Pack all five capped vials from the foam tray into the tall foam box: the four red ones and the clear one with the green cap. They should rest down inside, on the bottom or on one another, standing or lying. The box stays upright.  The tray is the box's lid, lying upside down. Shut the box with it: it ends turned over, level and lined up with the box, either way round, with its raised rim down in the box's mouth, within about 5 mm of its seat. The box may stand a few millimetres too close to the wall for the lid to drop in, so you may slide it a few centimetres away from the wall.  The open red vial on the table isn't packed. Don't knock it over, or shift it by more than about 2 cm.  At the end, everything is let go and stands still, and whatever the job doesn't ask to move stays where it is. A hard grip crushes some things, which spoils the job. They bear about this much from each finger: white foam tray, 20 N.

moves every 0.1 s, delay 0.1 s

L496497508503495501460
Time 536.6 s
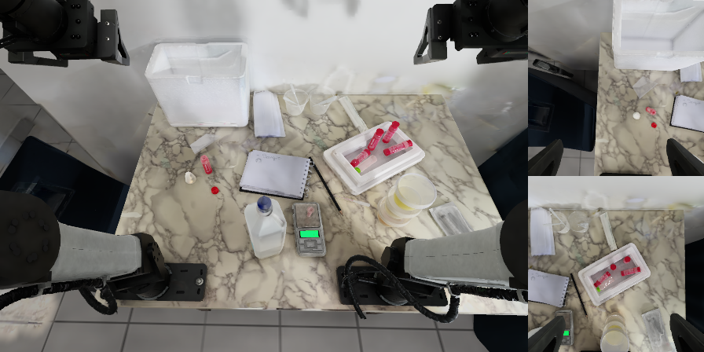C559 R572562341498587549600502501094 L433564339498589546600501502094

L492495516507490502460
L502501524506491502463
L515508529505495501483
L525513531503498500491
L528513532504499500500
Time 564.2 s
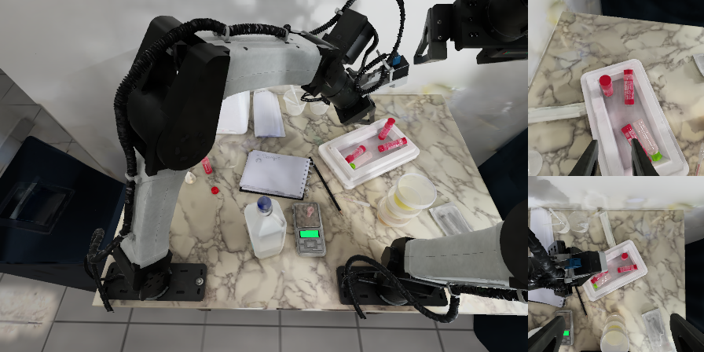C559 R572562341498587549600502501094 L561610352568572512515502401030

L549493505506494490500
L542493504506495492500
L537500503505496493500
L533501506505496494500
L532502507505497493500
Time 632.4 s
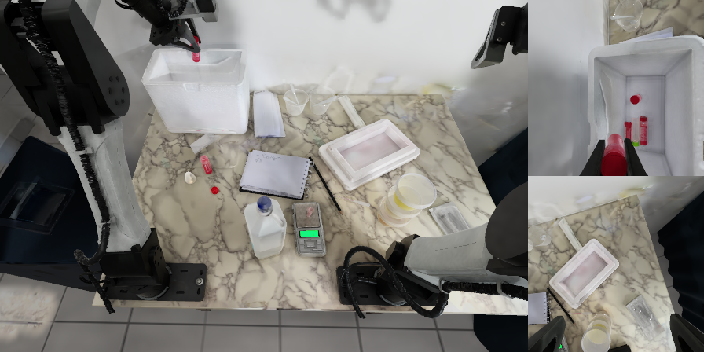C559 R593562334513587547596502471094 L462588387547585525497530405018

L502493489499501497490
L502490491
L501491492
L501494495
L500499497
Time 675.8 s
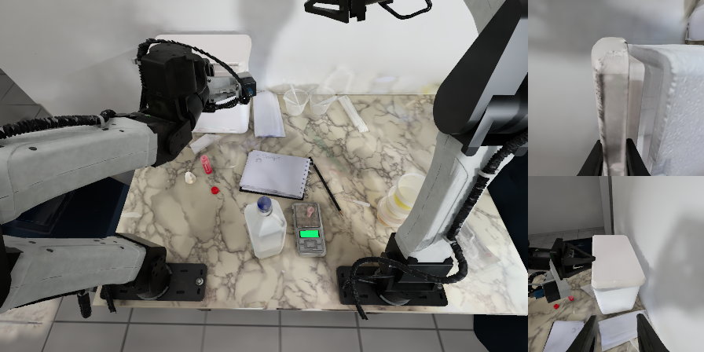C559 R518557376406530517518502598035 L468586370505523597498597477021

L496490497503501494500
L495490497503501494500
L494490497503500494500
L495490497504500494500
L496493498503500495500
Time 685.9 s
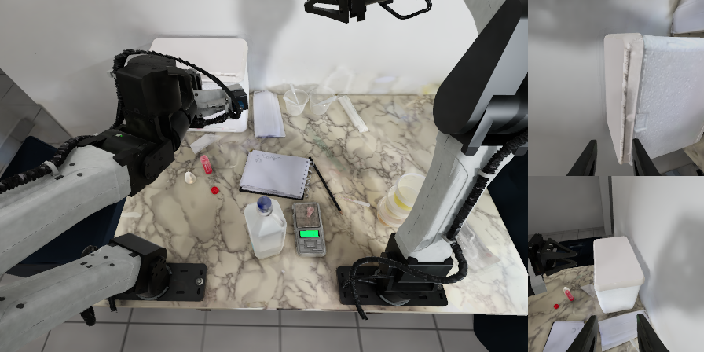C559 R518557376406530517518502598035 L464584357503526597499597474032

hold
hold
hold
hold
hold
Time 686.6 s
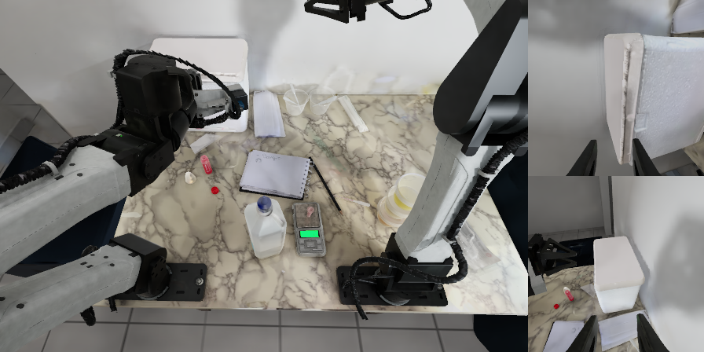C559 R519557376406530517518502598035 L464584357503526597499597474032

done
